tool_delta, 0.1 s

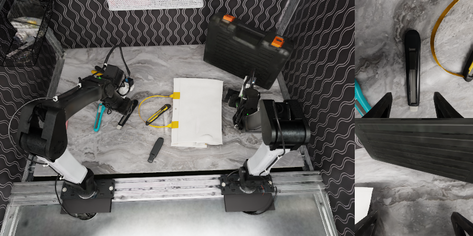R 271 820 565, 7 43 90, 98 16 -15, 95. L -239 814 480, 11 97 21, 91 -1 -42, 58. Camera 885, -1 88 47, 100 1 0

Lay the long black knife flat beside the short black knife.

R500500500500500500501 L502499534500501500501
